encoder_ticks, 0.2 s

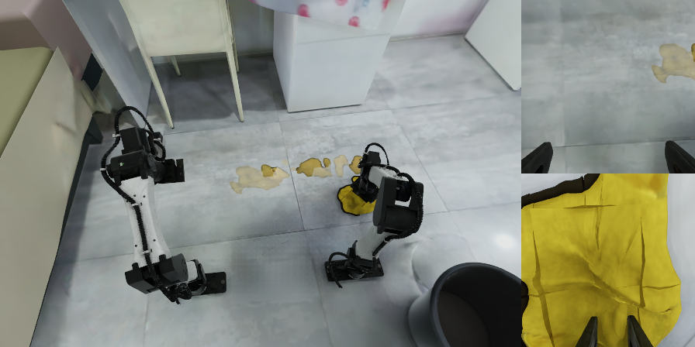R joints -18 95 52 -38 9 37, 278 -396 34, 10 -20 -97, -83 -56 3, 25. L joints 12 77 99 -83 7 11, 280 319 326, 49 -1 -87, -1 -100 1, 94. Camera -184 50 1003, 54 -3 -84, -9 -100 -2
1846,3130,2637,1619,2153,2471,25,2189,2928,3178,1098,2126,2171,94

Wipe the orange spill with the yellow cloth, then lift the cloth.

1841,3294,2810,1636,2110,2306,0,2189,2928,3178,1098,2126,2171,94
